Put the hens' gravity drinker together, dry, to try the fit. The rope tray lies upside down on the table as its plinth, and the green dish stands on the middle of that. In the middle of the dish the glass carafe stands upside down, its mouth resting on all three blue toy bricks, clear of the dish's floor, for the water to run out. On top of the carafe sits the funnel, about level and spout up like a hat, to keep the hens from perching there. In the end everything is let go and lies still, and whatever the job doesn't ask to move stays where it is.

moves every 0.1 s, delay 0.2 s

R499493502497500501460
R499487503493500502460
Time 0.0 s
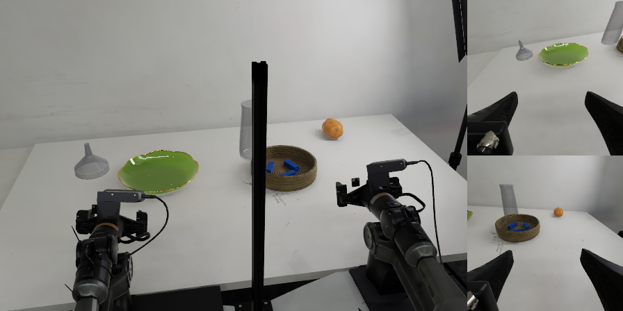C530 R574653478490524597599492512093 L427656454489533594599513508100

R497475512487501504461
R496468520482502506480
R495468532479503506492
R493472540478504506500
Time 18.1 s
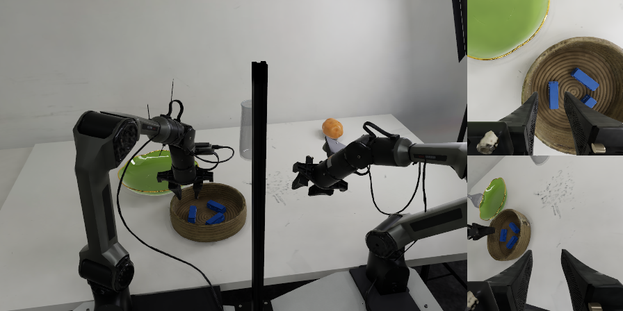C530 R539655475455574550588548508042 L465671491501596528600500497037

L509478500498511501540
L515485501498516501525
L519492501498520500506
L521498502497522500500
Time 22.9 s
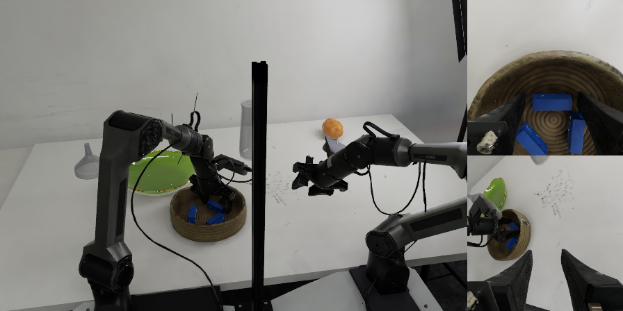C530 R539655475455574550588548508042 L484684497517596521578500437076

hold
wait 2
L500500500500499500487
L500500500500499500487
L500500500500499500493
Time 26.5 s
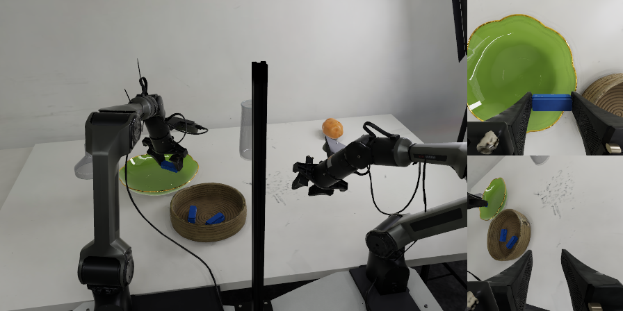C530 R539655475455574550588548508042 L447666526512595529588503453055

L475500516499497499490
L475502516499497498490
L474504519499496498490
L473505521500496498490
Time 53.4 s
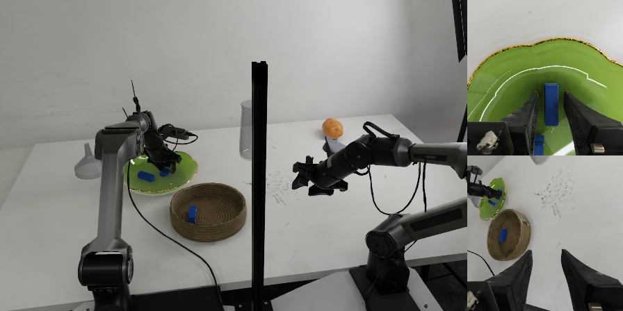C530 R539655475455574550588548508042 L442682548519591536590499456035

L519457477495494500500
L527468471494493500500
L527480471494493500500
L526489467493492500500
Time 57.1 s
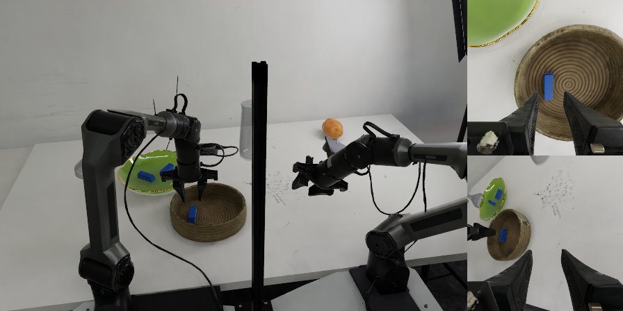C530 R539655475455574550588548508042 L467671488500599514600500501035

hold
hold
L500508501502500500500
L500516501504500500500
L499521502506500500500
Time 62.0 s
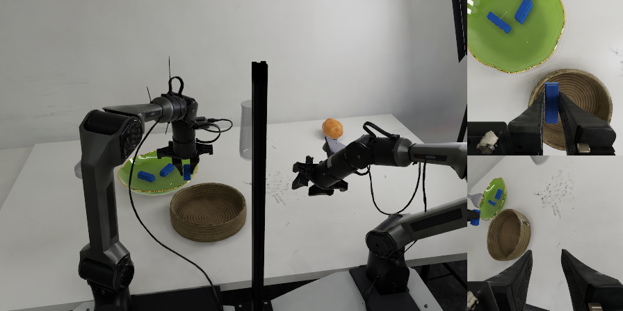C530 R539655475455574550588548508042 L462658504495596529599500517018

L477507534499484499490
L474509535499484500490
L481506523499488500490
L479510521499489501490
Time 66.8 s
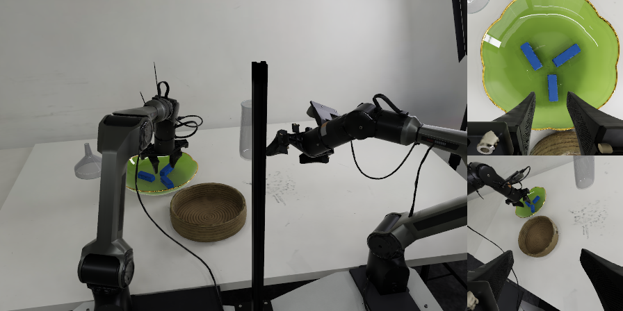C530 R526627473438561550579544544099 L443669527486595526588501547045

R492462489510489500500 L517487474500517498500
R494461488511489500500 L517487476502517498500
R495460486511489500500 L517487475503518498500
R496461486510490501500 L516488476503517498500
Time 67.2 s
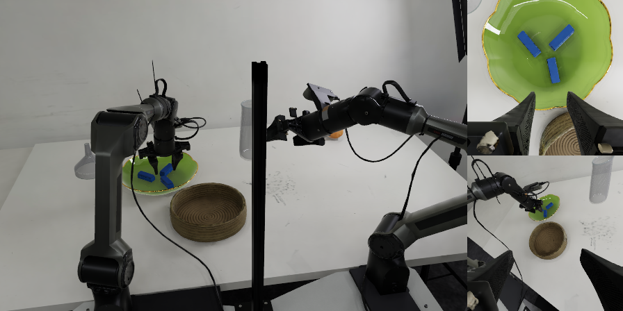C530 R522613469431554548571538559099 L446666517491596526596501529045

R498460485511490501500 L516489474503517498500
R499460484511490501500 L515490473504517499500
R501461485511490501500 L515491473504517499500
R502475491507494501500 L514493471504518499500
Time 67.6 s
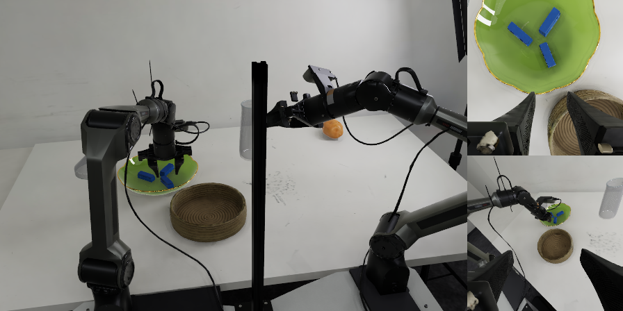C530 R521599464424548545562532571099 L449664507496596529599501512045

R501488495504497500500 L513494471504517499500
R500496497 L512494473504516499500
R501498498 L510494483503511499500
R502497499 L509500489503508498500
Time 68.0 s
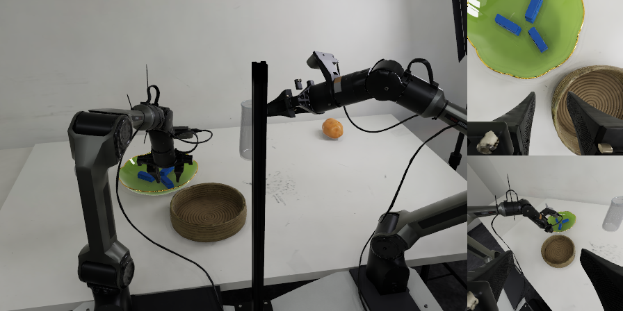C530 R521595462422545544559529575099 L451664498500595532600501495045

R502497500 L508504493502506498500
R501498500 L508506493502506498500
L507504495502505499500
L507503496502504499500
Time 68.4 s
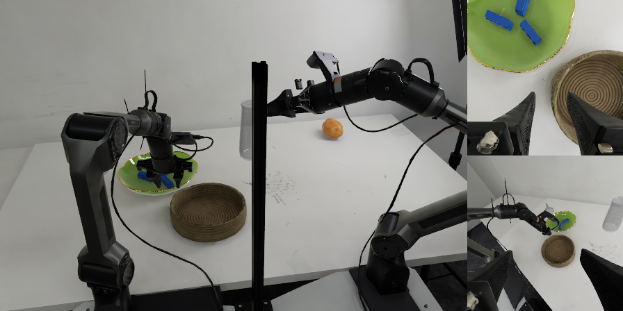C530 R521595462422545544559529575099 L452666495502595532600501490045

L507502496503504498500
L507502496503504498500
L507502496502504499500
L507500498502503499500
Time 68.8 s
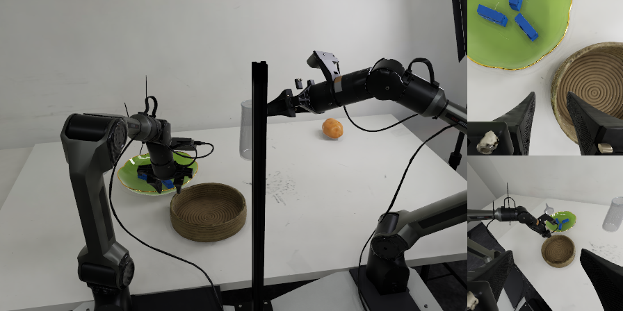C530 R521595462422545544559529575099 L452669494503594533599501487045

L506497499502502499500
L505496500
L505495500
L505495500
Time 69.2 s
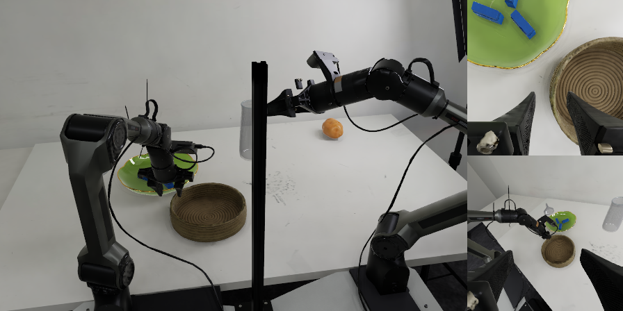C530 R521595462422545544559529575099 L453670493504594533599501486045

L505495500
L504496500
L502498500
hold
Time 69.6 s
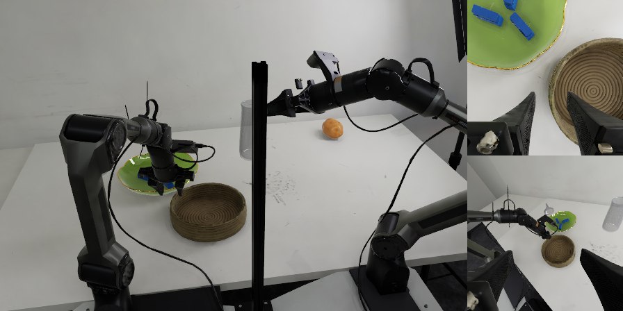C530 R521595462422545544559529575099 L453669493504594534599501485045

hold
hold
L501507500
L501513501
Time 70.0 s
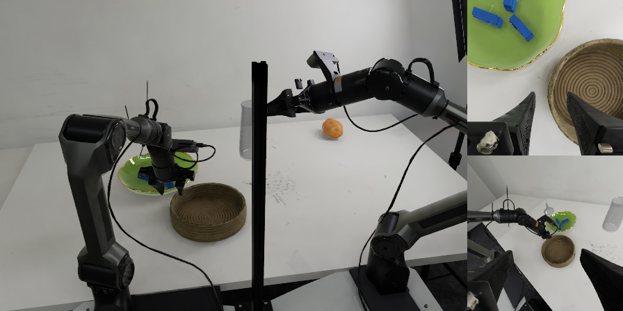C530 R521595462422545544559529575099 L454669493505594534599501485045

L501519501
L500522501
L500523501
L500520501
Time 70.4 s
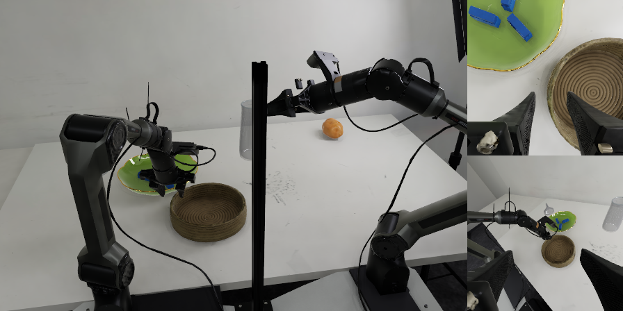C530 R521595462422545544559529575099 L454673493505593536599500484045

L500517501
L500515500
L500514500
L500514500
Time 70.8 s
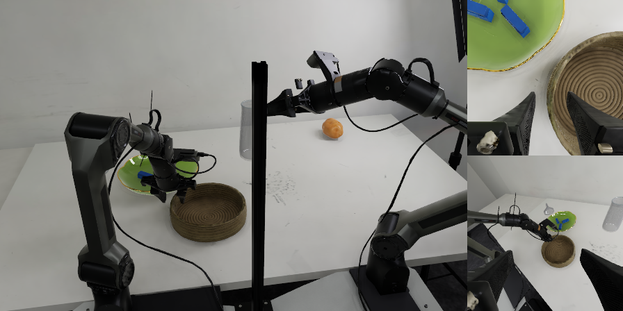C530 R521595462422545544559529575099 L454677494505593536599500484045

L499515500
L499512499
L499509499
L499507499
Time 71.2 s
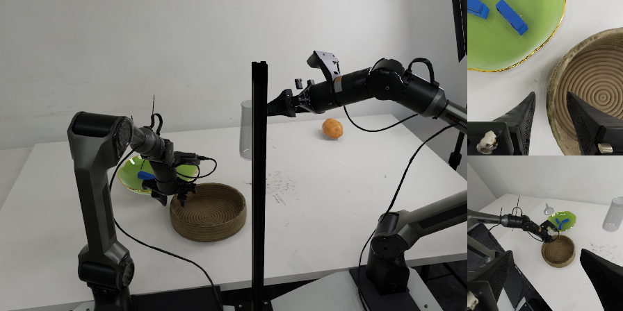C530 R521595462422545544559529575099 L454679494506593536599500484045

L499506499
L499506499
L499506499
L499505499
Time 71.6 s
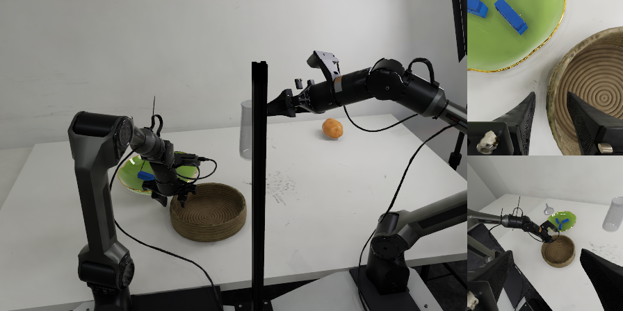C530 R521595462422545544559529575099 L454680494506593536599500484045

L499502500
hold
hold
hold
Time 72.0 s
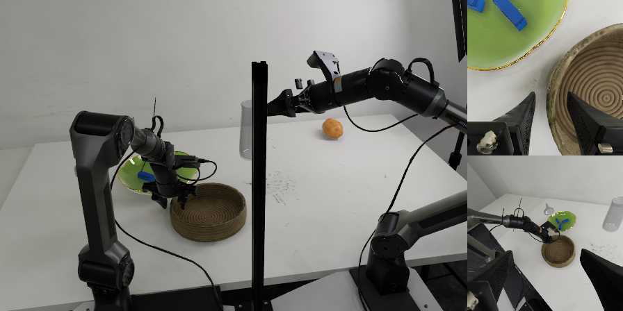C530 R521595462422545544559529575099 L454681494505594534599500485045

L500500500500500500471
L500500500500500500471
L500500500500500500485
hold
hold
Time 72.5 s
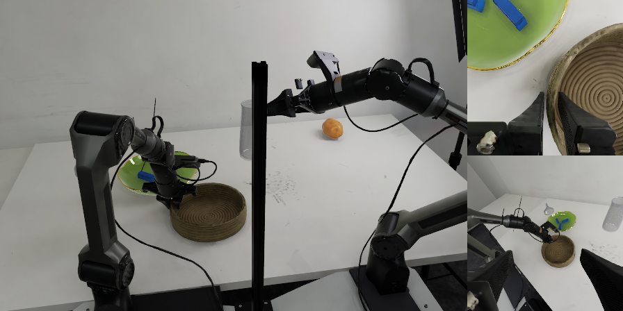C530 R521595462422545544559529575099 L454681494505594534599500485017

hold
hold
L500500500500500500483
L500500500500500500483
L500500500500500500491
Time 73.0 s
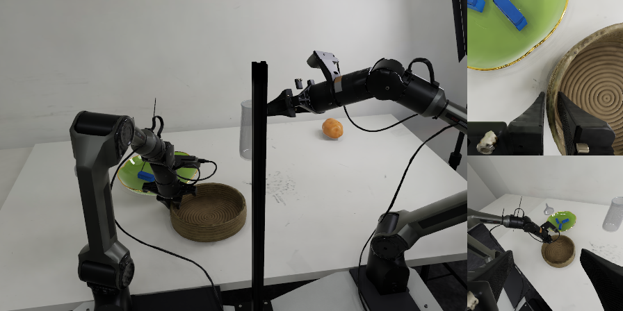C530 R521595462422545544559529575099 L454681494505594534599500485010

L500500500500500500491
L500500500500500500491
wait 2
L500489500
L500478500
L503464502504499498491
L506452506508499496491
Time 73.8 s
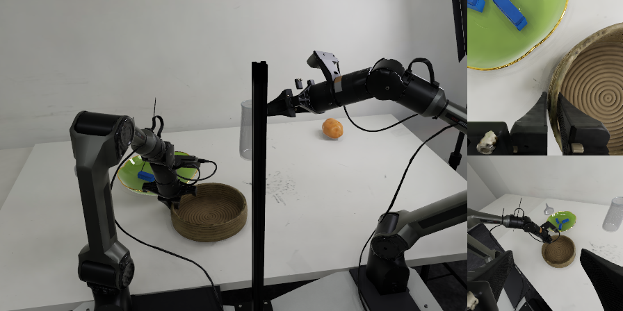C530 R521595462422545544559529575099 L454680493505594533599500485010

L512453512515498493491
L515459515519497490491
L518464515522497488491
L519466514523497487491
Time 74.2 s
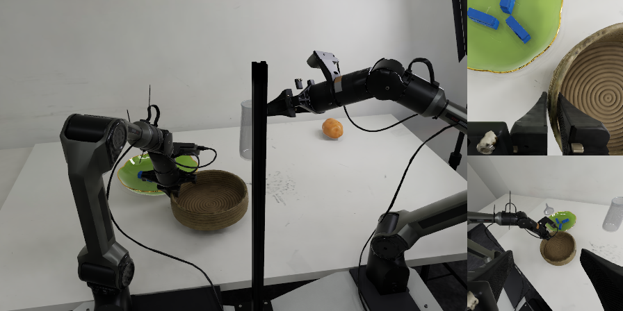C530 R521595462422545544559529575099 L456669495508590543599498486010

L520465512524497485491
L520462511524497484491
L519459509524498484491
L518456508524498483491
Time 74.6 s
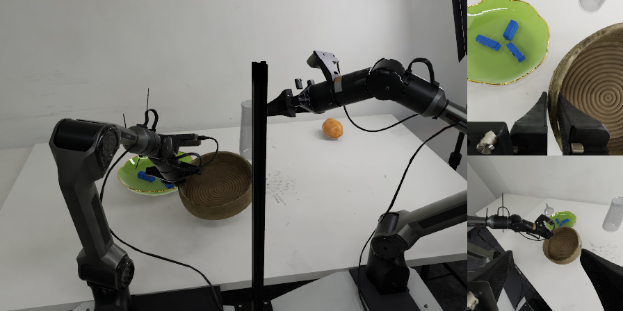C530 R521595462422545544559529575099 L462662498518577561598488487010

L517454505524499483491
L517452502524499482491
L516450498524500481491
L514449496523500480491
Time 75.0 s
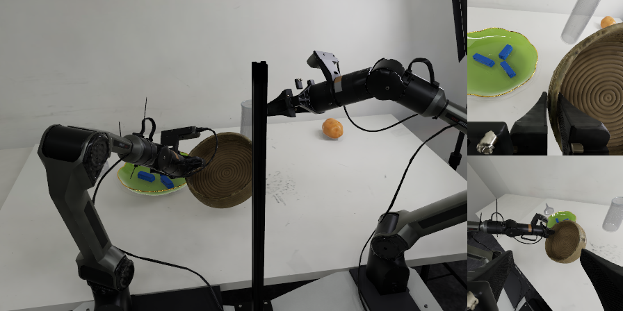C530 R521595462422545544559529575099 L467653498528558576596477483010

L512448493522500480491
L512447490522501480491
L510447486522502480491
L507446484522502478491
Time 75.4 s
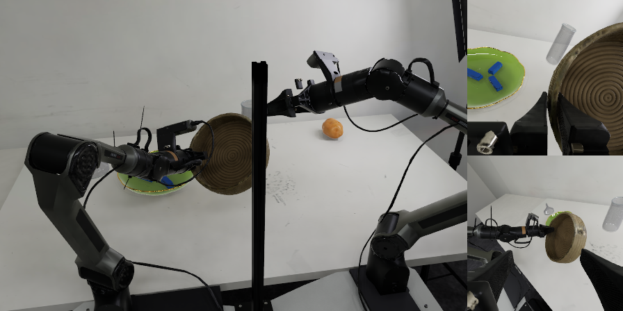C530 R521595462422545544559529575099 L472640495538533586589463475010

L505446481521503477491
L504446478521504477491
L503458484516503484491
L502470491511502490491
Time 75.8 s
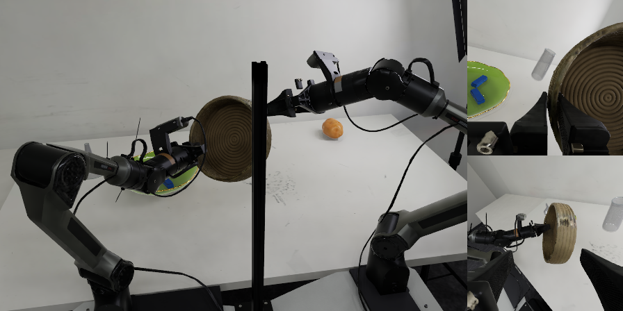C530 R521595462422545544559529575099 L473630490544511589581451467010

L501479496507501494491
L500483497505500496491
L500484498505500496491
L500484498505500497491
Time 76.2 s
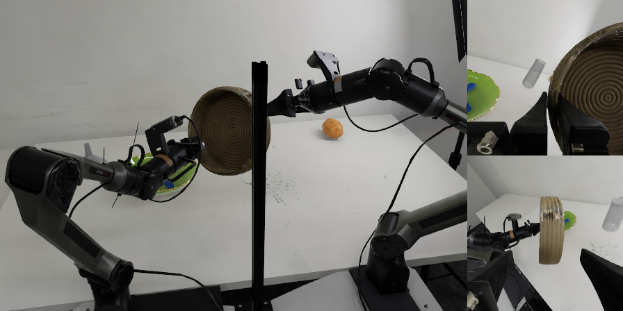C530 R521595462422545544559529575099 L474626488546503589577449462010

L499486499504500497491
L499490499503500498491
L499494500
L499497501
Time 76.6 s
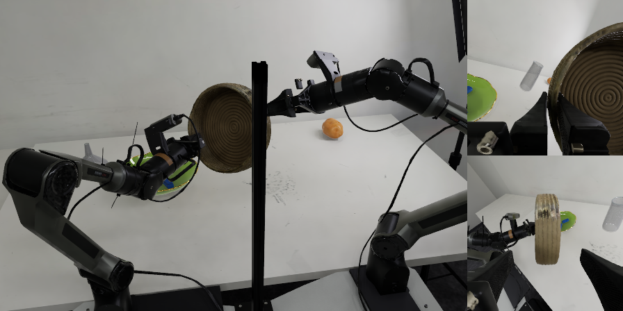C530 R521595462422545544559529575099 L474623488546500589576449460010

hold
hold
hold
hold
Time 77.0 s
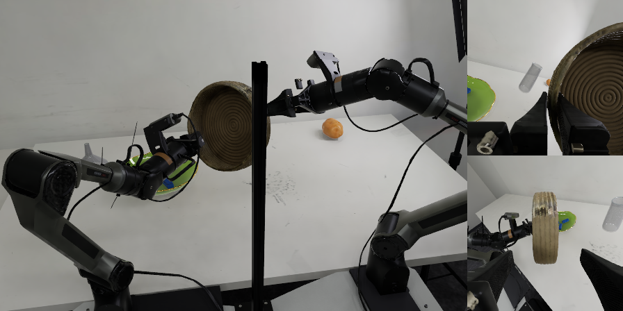C530 R521595462422545544559529575099 L474623488546499589576448460010

R496502502
R491504505
R481509511500501500500
R474513515
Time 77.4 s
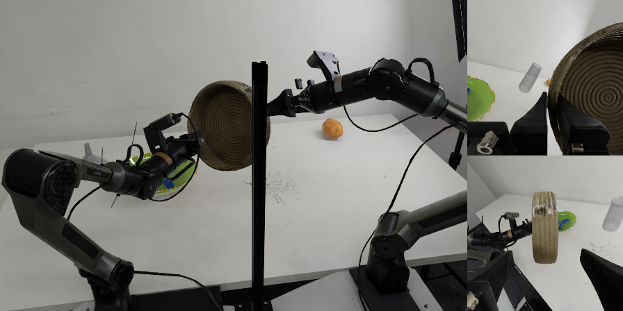C530 R521594462422545544559529575099 L474623488546499589576449460010

R472517516
R480514511
R483512510
R484511510
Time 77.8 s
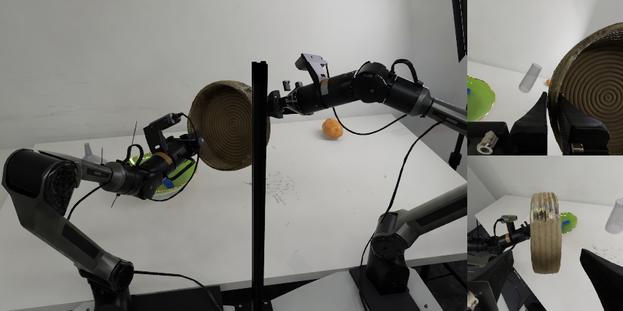C530 R514597466422544545560529575099 L474622488546499589576449460010

R484511510
R486511509
R488510508
R489509507
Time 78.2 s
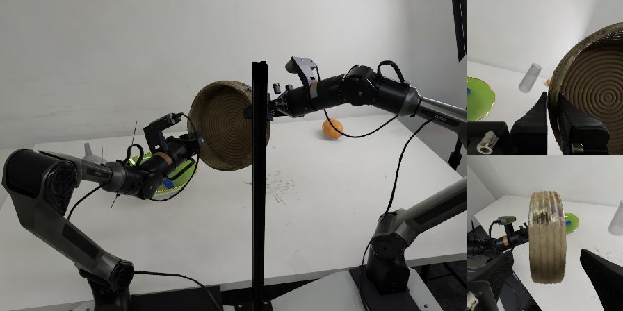C530 R510599468422544545560529575099 L474622488546498589576449460010

R490510506
R490510506
R491509506
R493508505500501499460
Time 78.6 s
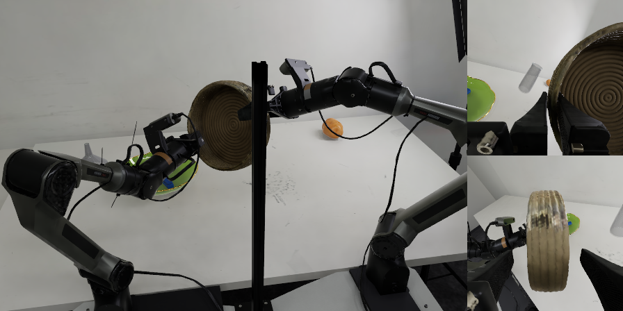C530 R508601469422544545560529575099 L474622488546498589576449460010

R495507504500501499460
R496506503499501499474
R496506502499500499493
R496505502
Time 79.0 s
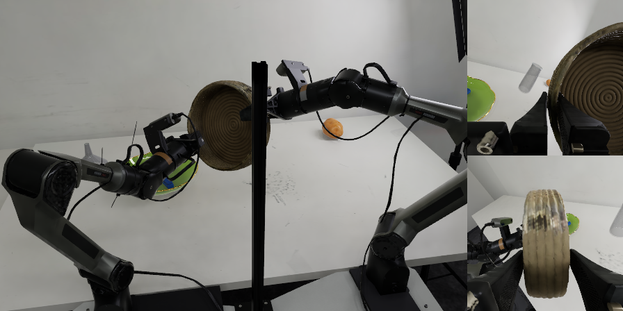C530 R507602471423545546561529574060 L474622488546498589576449460010

R497505502
R497504501
R498502500500499500460
R499502500500500500460
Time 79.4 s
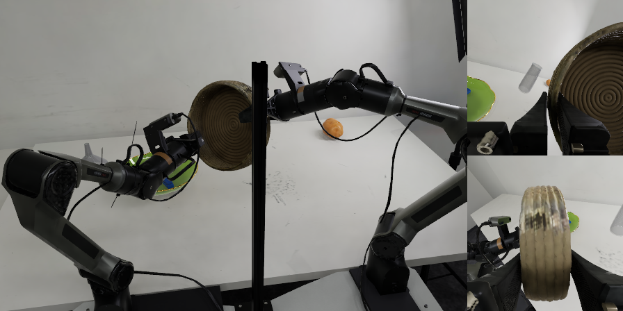C530 R506603471423546545561529574059 L474622488546498589576449460010

R500501500500500499460
R500501500500500500460
R500501501500500500460
hold
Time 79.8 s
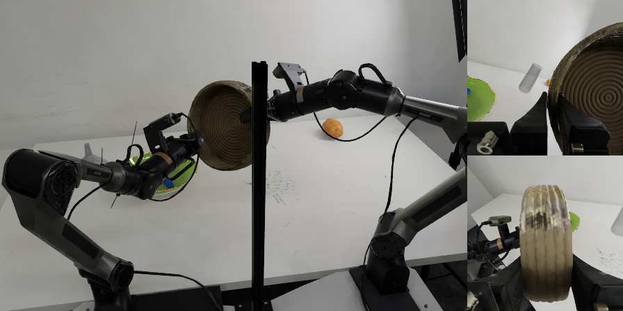C530 R505603471423546545560529574048 L474622488546498589576449460010

hold
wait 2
L500500500499500500540
L500500500499500499540
L500501500499500500530
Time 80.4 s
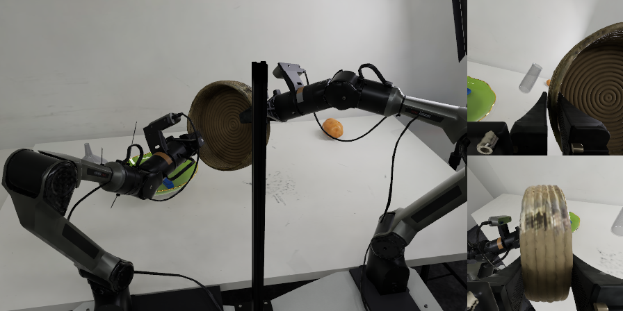C530 R505604471423546545560529574048 L474622488546498589575448460020

R501493500 L500505499499500502510
R501492500 L500506499
R501492500 L499505499
R501493500 L499505499
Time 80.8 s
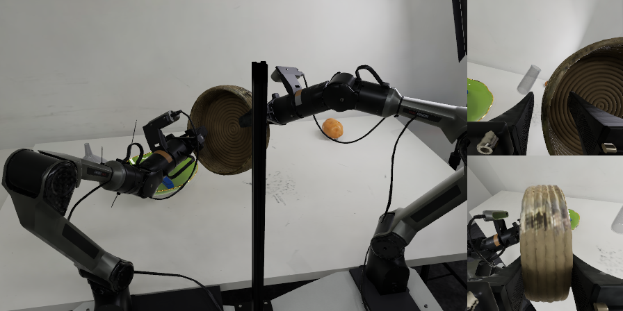C530 R505605471424548544561528574048 L474621488546497589575447459050

R501494500 L500505499
R501495499 L495505489
R501496499 L489504480
R501497499 L484504470
L481505465
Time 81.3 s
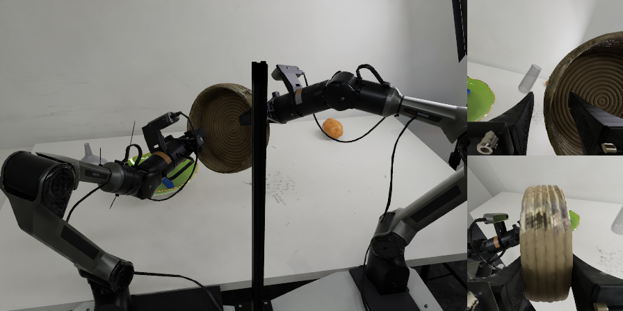C530 R505604471423546545561529574048 L472621484546497589575448460050

L481505466498499500500
R497503503503499498490 L481507469495498499479
R495507506506498496490 L481509472493498498479
R490513512512495493490 L482513482489497496489
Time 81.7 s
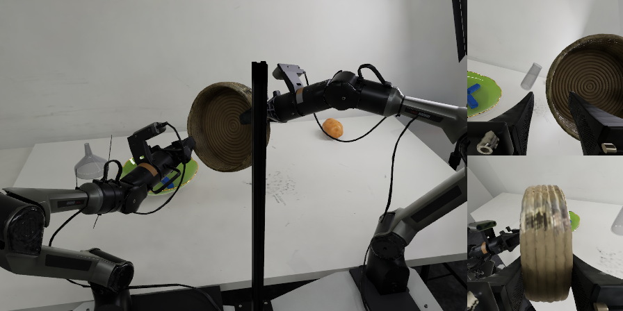C530 R505604471423546545560528575048 L465622472545498589576448461035

R486520518517493490490 L485515491486496495500
R485527522519492488490 L489517505483494493500
R486529522519492488490 L491516515481492490500
R487529522519492488490 L492514522481491488500
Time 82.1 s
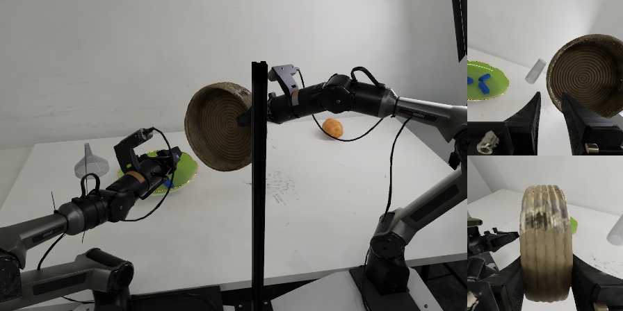C530 R502607475424545547557512581048 L461626468542507591575441470028

R488528521519492488490 L492517525480490488500
R490528521519493488490 L491519526480489488500
R492528521519493488490 L491521525480489488500
R494528521519493488490 L490522525481488488500
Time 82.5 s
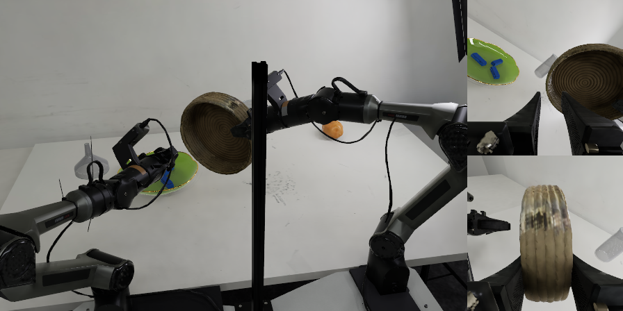C530 R499615482425544550550487586048 L458630475533521592570429491028

R495529521520493487490 L489522524482488487500
R497529521520493487490 L488523523482487487500
R498529520519493487490 L487523523483487487500
R499529519519493486490 L486524522483486488500
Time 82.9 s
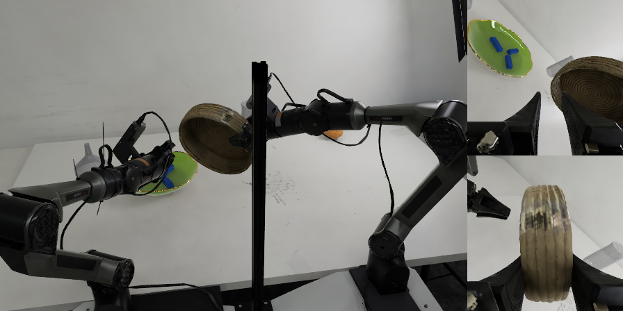C530 R498623489427542554540463584048 L454637483525536590560421515028

R500529518519493486490 L486525521483486488500
R502529518519493486490 L485526520484485488500
R504529517520494486490 L485527519484484488500
R506528517519495486490 L484529518484483488500
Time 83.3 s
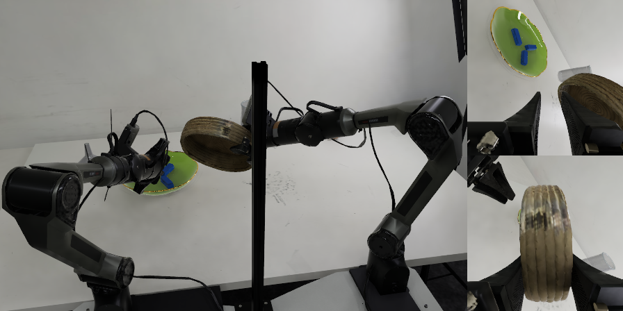C530 R498632495429541556525440576048 L449646490516550585547420538028

R508528517518496486490 L484527517485483488500
R509528517517496486490 L483528515485482488500
R510528516517496486490 L483529514485482489500
R512527515517496486490 L482531513485482490500
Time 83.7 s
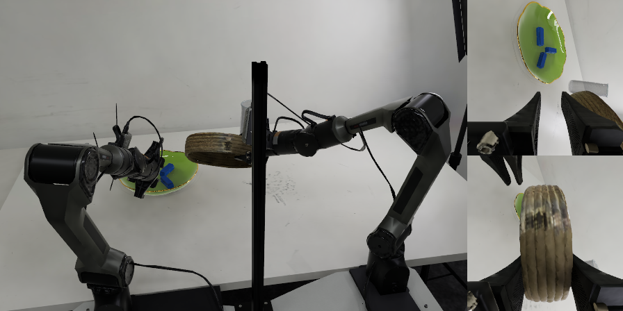C530 R500640500431540561509422562048 L444655495509562578527423558028

R513526514517496486490 L482532512486482491500
R513524512516497487490 L486535514489485494500
R513523511515497487490 L490539517492489496500
R511519508512498490490 L494533516496493497500
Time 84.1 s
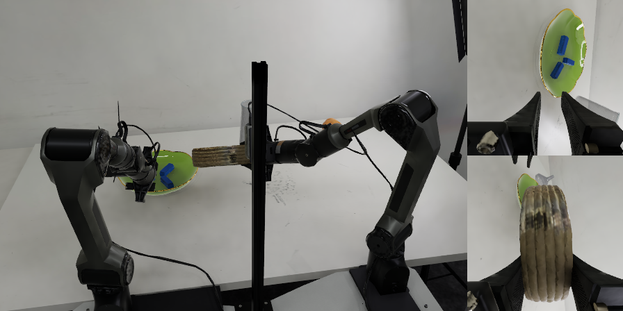C530 R504648505434538565491410543048 L438667499502574567506433574028

R512524508511498490490 L497518512499496498500
R512529507510499490490 L499506508
R510525505507499492490 L499501506
R507523502504500495490 L499501505
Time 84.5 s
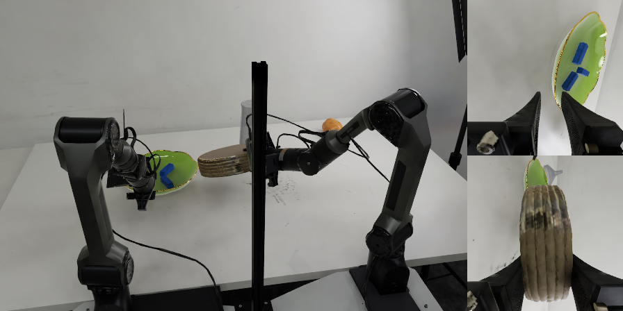C530 R506653507436536568481407531048 L437674501501576565502435576028

R505522502 L499501504
R504522501 L500501504
R505521501 L500500503
R505518500500501499490
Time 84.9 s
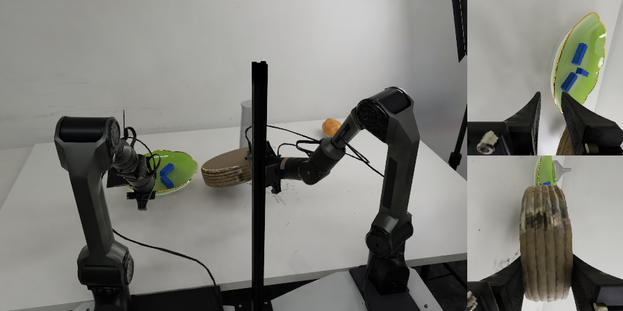C530 R507659508436536568476407527048 L436674502501576565502435576028

R505516500
R504515500
R505515500
R505515500
